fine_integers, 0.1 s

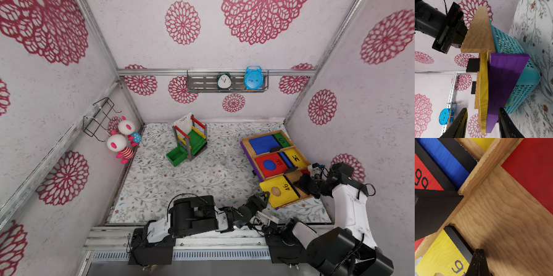R 199 -372 129, 45 22 -87, -44 -79 -42, 0. L 150 -215 121, 58 -82 0, 0 0 -100, 40. Camera -61 61 800, 64 0 -77, -1 -100 0
19898,-37154,12941,-26306,7763,-5385,0,15000,-21496,12137,-5862,18707,-18669,3985

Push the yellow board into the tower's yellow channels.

18598,-35766,11959,-26094,8129,-4275,0,14983,-21516,12160,-5874,18693,-18699,3970
